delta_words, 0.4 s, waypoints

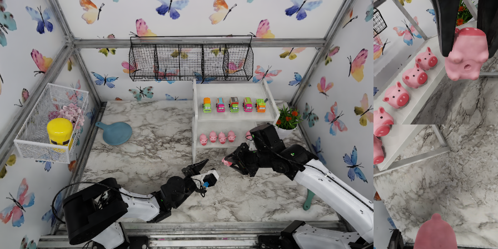R 161 657 366, -56 75 35, 60 66 -46, 26. L 86 687 362, 71 4 70, 54 60 -59, 39. Camera 872, 0 77 63, 100 -1 0

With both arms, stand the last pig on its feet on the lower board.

R right 12 down 4 away 21 tipaway 14 ccw 2 tipright 9 close 5 L left 54 up 3 away 35 tipnear 10 ccw 6 tipleft 3 close 1
